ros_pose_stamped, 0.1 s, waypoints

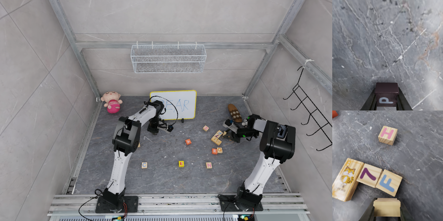R 380 -320 17, 29 64 -71, 90 -44 -3, 29. L 408 133 13, 0 1 -100, -97 24 0, 28. Camera -124 72 884, 63 -1 -77, -1 -100 1
right_pose: {position: {x: 0.3800, y: -0.3195, z: 0.0168}, orientation: {x: -0.788, y: -0.484, z: -0.316, w: 0.214}}
right_gripper: {position: 0.0285}
left_pose: {position: {x: 0.4082, y: 0.1327, z: 0.0128}, orientation: {x: -0.617, y: 0.787, z: 0.002, w: 0.002}}
left_gripper: {position: 0.0280}

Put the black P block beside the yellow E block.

right_pose: {position: {x: 0.3807, y: -0.3214, z: 0.0481}, orientation: {x: -0.788, y: -0.488, z: -0.314, w: 0.207}}
right_gripper: {position: 0.0000}
left_pose: {position: {x: 0.4086, y: 0.1327, z: 0.0267}, orientation: {x: -0.622, y: 0.783, z: 0.003, w: 0.002}}
left_gripper: {position: 0.0000}
